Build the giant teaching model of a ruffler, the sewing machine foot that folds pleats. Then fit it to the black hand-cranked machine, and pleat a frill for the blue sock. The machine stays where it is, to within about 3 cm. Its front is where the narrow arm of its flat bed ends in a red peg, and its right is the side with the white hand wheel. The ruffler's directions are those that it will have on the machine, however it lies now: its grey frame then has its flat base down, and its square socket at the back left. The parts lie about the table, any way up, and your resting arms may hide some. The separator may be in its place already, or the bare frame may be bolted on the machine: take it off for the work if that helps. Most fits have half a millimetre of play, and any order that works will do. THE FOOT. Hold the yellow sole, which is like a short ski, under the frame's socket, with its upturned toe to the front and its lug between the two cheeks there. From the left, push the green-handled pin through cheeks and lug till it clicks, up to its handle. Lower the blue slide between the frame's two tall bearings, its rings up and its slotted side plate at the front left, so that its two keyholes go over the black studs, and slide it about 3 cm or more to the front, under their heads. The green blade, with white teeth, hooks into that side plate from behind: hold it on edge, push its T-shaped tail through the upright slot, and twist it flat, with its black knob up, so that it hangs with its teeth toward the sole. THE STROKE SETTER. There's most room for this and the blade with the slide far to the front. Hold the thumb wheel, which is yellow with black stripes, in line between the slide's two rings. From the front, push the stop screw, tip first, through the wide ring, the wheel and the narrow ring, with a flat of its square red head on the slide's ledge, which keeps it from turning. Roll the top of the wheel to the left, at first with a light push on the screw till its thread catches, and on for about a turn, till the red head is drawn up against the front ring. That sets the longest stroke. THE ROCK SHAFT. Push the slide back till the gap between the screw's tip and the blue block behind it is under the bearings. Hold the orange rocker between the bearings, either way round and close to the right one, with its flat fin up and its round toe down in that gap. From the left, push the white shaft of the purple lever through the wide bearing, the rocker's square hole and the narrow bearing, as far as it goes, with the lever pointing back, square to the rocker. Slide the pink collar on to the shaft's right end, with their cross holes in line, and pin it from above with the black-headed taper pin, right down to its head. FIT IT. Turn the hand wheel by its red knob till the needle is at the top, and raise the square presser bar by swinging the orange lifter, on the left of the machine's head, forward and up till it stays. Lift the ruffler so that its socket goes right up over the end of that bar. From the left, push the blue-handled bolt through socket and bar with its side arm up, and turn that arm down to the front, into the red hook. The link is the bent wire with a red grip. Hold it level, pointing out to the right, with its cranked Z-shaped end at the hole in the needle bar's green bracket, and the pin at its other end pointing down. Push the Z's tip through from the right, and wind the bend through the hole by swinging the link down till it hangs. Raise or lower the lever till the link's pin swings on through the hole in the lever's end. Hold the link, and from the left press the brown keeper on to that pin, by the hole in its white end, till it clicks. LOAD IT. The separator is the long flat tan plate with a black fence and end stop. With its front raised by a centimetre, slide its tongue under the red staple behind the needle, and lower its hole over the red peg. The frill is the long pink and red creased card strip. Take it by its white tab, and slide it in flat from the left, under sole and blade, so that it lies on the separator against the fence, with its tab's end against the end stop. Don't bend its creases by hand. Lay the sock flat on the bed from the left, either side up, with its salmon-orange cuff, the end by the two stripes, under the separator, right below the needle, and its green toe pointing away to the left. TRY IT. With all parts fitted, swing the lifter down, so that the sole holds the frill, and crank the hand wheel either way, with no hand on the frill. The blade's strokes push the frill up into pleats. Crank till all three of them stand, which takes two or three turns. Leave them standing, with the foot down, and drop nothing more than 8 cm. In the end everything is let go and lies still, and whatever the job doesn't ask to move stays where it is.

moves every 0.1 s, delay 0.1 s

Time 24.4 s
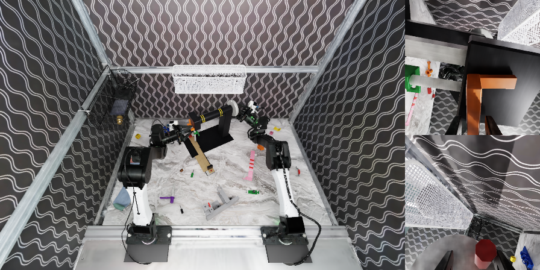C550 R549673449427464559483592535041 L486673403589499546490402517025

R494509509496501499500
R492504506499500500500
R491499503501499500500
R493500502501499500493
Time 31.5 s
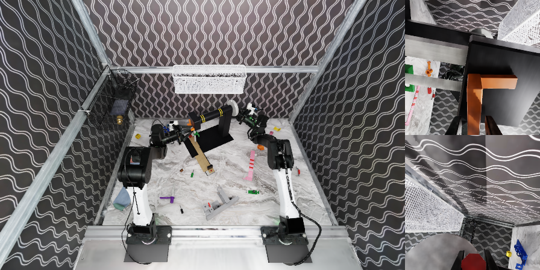C550 R548677449427475563487597522018 L486673403589499546490402517025

R505499484517499503490
R507498482516499502490
R508496481514499502490
R508494480514500501490
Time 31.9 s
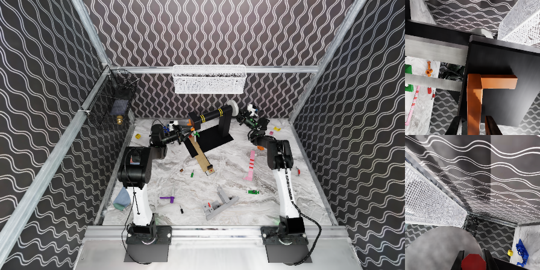C550 R549678446426470561484595527018 L486673403589499546490402517025

R507490481512501501490
R507488484510503501490
R505487487508504500490
R504488491506505500490
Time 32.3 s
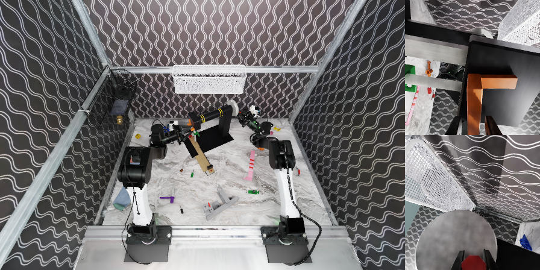C550 R552675440424465555482592534018 L486673403589499546490402517025

R503490495505507501490
R503501501501509501490
R501520499499507498490
R502519498500506498490
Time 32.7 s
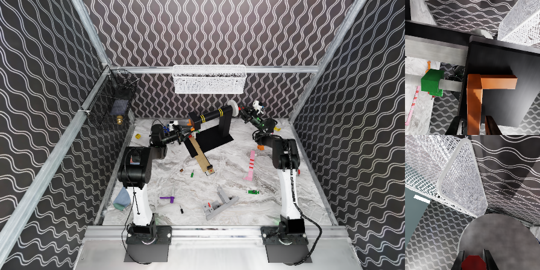C550 R553663437425461553480590538018 L486673403589499546490402517025

R502513498500506499490
R502508497501505499490
R501504498501505499490
R500500499501504500490
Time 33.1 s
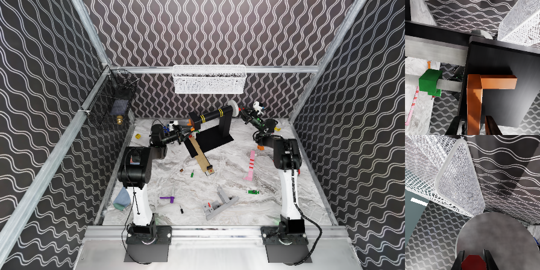C550 R554664436426463556482592535018 L486673403589499546490402517025

R499496501501504500490
R497492503501504500490
R496491506500504500490
R495489508499504500490
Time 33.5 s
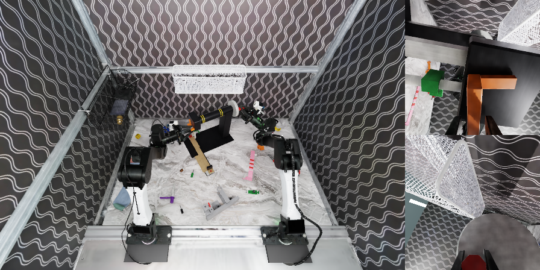C550 R554663437426465557482592534018 L486673403589499546490402517025

R493489512499504500490
R491488515499503500490
R490490518499503501490
R490495518499503501490
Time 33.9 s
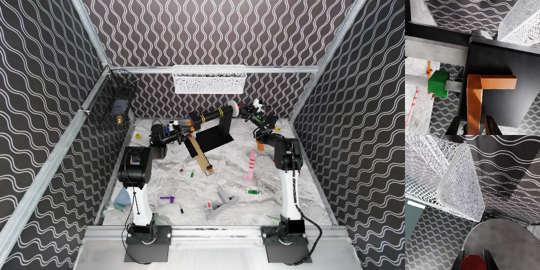C550 R553661439425467558483593532018 L486673403589499546490402517025

R492498515500503501490
R493501515501503501490
R493502515501503502490
R491503516502503502490
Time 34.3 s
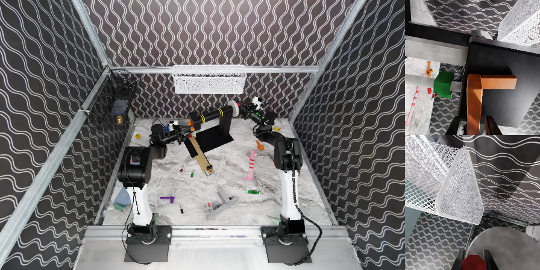C550 R552659441425469559484594530018 L486673403589499546490402517025

R492504514502503502490
R493504514503503502490
R493503513504503502490
R494503512504503502490
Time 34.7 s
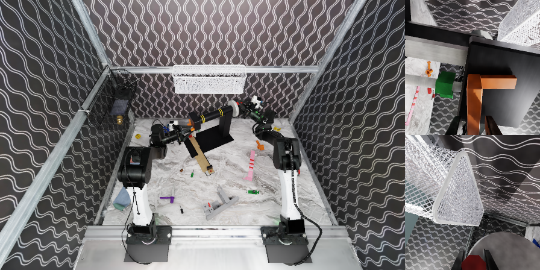C550 R551659443425470558484594529018 L486673403589499546490402517025

R494504511504504502490
R495504510503504502490
R495504510503504502490
R495504510503504502490
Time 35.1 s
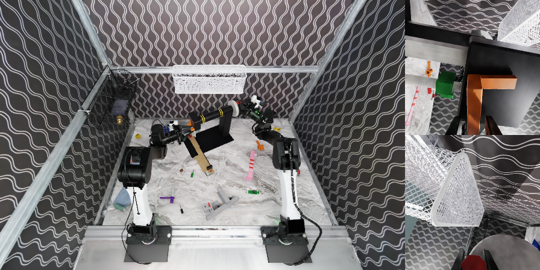C550 R550659443424469558484594530018 L486673403589499546490402517025

R495504510503504502490
R496504508503504502490
R497504506502504502490
R498504505502504501490
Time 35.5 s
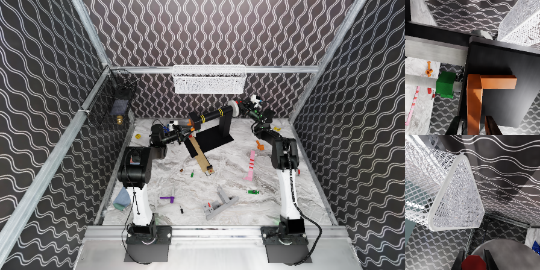C550 R550659445425468557484594531018 L486673403589499546490402517025

R498504504502504501490
R499504504501504501490
R499504504501504501490
R499504503500503501490
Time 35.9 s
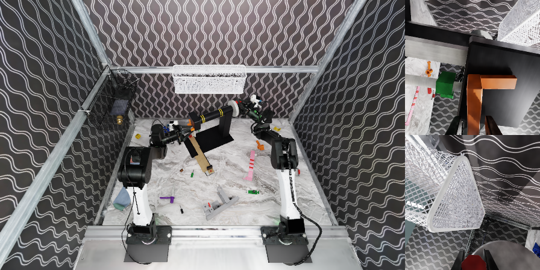C550 R550659445425467558483593532018 L486673403589499546490402517025

R500504502
R500504501
R500504501
R500503500
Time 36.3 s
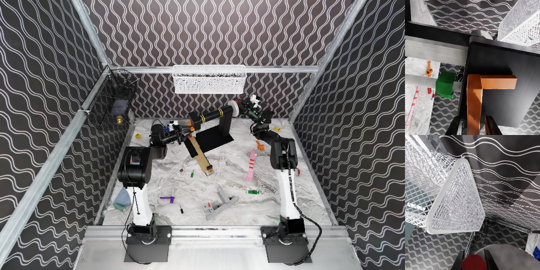C550 R549659446427466559483593534018 L486673403589499546490402517025

R500503500
R500503500
R500503500
R500503500
R500503500
R500503500
R500503500
R500503500499500500523
R500503500499500499523
R500505500499499498517
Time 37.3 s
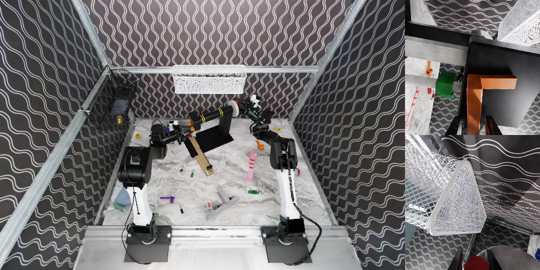C550 R549657446429462560482592536031 L486673403589499546490402517025

R499515501495496495500
R499515500496496495500
R499515500496496495500
R498514500496496495500
R497514500496496495500
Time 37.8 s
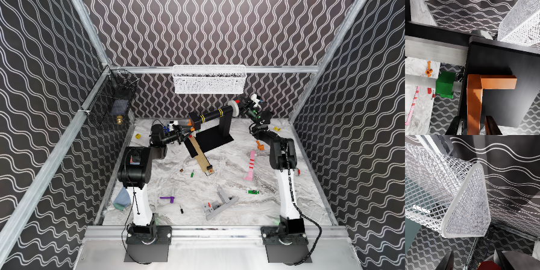C550 R549655446431460560481591538040 L486673403589499546490402517025

R496514500495496496500
R497513501495497497500
R498513503495498498500
R499512504495499499500
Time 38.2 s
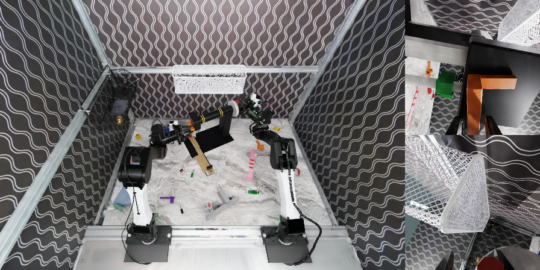C550 R548656444427462558482591537040 L486673403589499546490402517025

R500512504496500499500
R501510504496501500500
R501508504
R502507503
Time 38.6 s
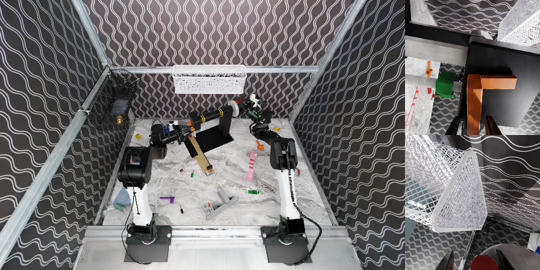C550 R548657445426465558483592535040 L486673403589499546490402517025

R502506502
R502505502
R501505502
R502505502
R502504502
R501505501
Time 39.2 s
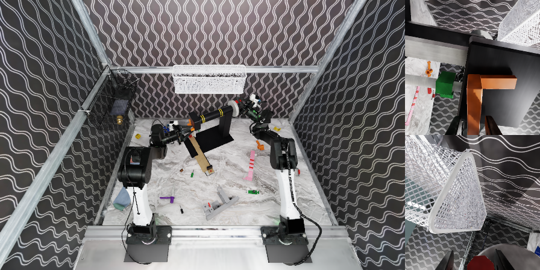C550 R548657445426465558483592534040 L486673403589499546490402517025

R501504501
R500504501
hold
hold
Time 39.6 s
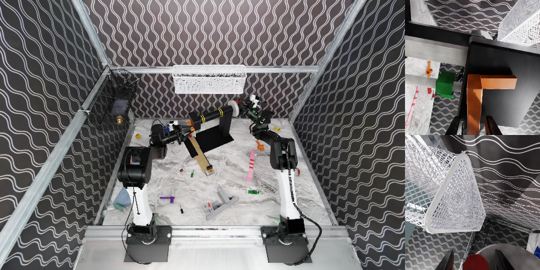C550 R548658445427465559483593533040 L486673403589499546490402517025

R505500494503499500500 L496499495501502501500
R511498487505498500500 L491498490502504501500
R522507491502503498500 L483503489506500505513
R529513496499507495500 L476505490510496508513
R525505498500507495500 L478501493512495509507
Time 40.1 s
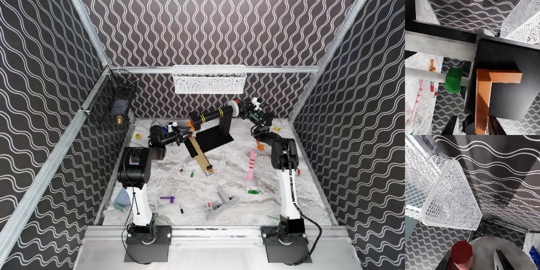C550 R553663444428467561485593533040 L483675401589501546492402516034

R529507506497511493500 L482502495514495511500
R531509511495514491500 L485505496515494514500
R525505509496513492500 L488507496513494512500
R529502510496514490500 L487509496514493514500
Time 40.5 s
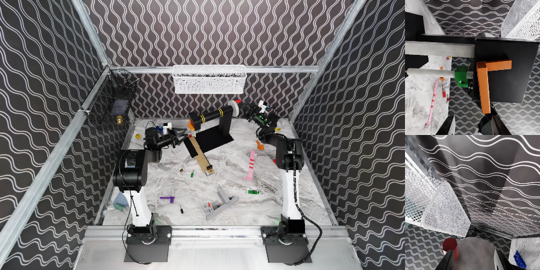C550 R561668446433473569493595530040 L478676399587503549500400506038

R533503510496516488500 L487510497515493516500
R526502508496513489500 L489508498512494514500
R530505506495513488493 L488508497513494516500
R533509505494514486493 L487511496514494518500
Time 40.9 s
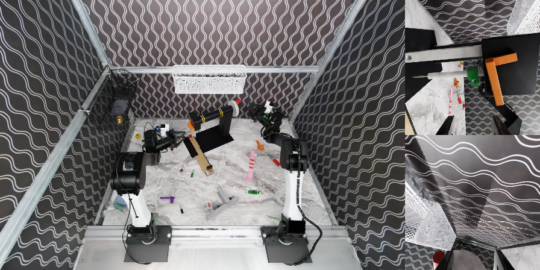C550 R572672449443485581508597524039 L475680397583509555515401494038

R524507502495510489494 L489510496511495515500
R528509500494511487500 L488513494511496517500
R531510499493511485500 L487516492512497519500
R523507497494509488500 L489513492509498516500
